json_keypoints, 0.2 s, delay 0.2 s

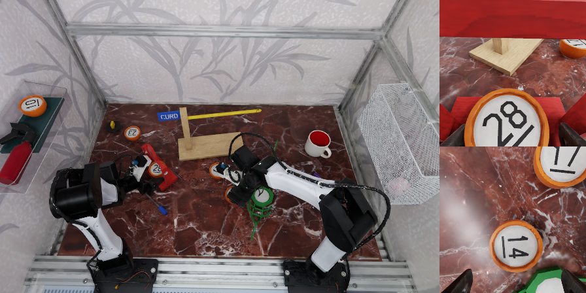R 258 -60 76, 16 26 -95, 86 -51 0, 87. L 348 258 43, 62 -70 -35, -74 -67 2, 83. Camera -146 6 945, 57 0 -82, 2 -100 1
{"right": {"points": [239.3, -91.5, 190.0, 212.0, -32.5, 75.8, 304.0, -87.3, 75.7]}, "left": {"points": [273.2, 341.9, 84.8, 310.0, 223.5, 44.1, 386.2, 292.7, 41.7]}}

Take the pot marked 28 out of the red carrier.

{"right": {"points": [239.3, -91.5, 190.0, 211.6, -32.3, 75.7, 304.6, -87.7, 75.8]}, "left": {"points": [279.5, 340.9, 85.9, 319.3, 223.5, 44.8, 394.0, 293.9, 44.4]}}
